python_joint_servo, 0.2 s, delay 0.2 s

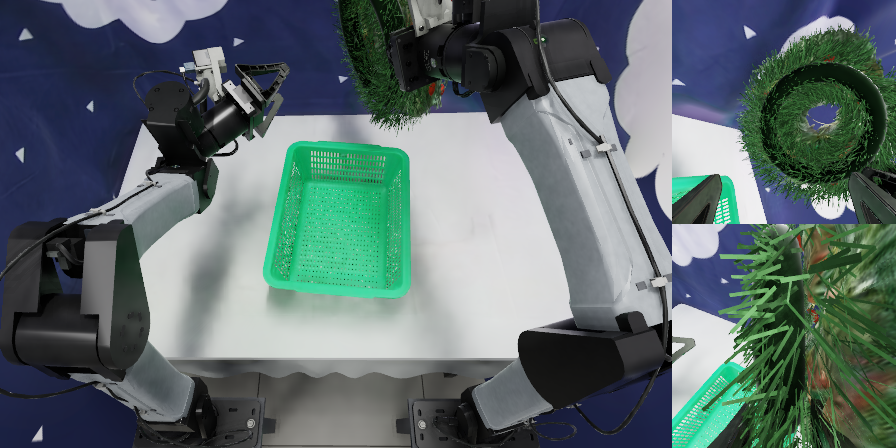R joints 15 97 114 -48 -4 -10, 457 -93 399, 80 29 -52, 40 -91 11, 41. L joints -2 101 62 44 44 -70, 488 99 306, 69 -72 6, -33 -23 92, 92. Camera -7 2 727, 49 0 -87, 1 -100 0
right.servo_j([0.261, 1.698, 1.987, -0.839, -0.074, -0.175])
right.gripper.move(0.041)
left.servo_j([-0.029, 1.758, 1.086, 0.760, 0.775, -1.222])
left.gripper.move(0.092)

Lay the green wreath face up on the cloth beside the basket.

right.servo_j([0.095, 1.651, 1.852, -0.721, -0.188, -0.494])
right.gripper.move(0.012)
left.servo_j([-0.017, 1.783, 1.042, 0.744, 0.780, -1.209])
